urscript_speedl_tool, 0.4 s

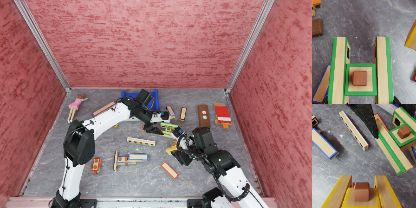R 99 712 331, -52 70 49, 69 1 72, 63. L 37 739 453, 74 65 -16, -27 7 -96, 62. Camera 893, 0 77 64, 100 0 0

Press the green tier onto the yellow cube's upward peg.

speedl(in_tool([0.020, 0.010, -0.020, 0.15, 0.13, -0.26]), a=5) # right
rq_move(196) # right
speedl(in_tool([0.055, 0.038, -0.095, 0.17, 0.18, 0.10]), a=5) # left
rq_move(197) # left
